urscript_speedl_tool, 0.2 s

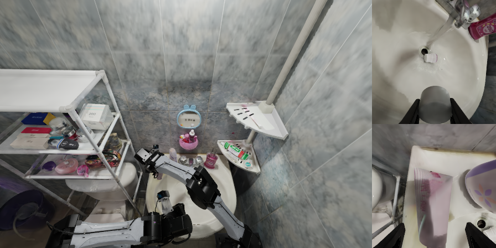R -150 797 437, -2 88 48, 100 -2 7, 78. L -19 770 208, 28 72 64, 81 -54 25, 37. Camera 867, 1 71 71, 100 -2 0

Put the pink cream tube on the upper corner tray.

speedl(in_tool([-0.001, -0.001, -0.001, 0.01, 0.00, 0.01]), a=5) # right
rq_move(44) # right
speedl(in_tool([0.000, 0.000, 0.000, 0.00, 0.00, 0.02]), a=5) # left
rq_move(255) # left
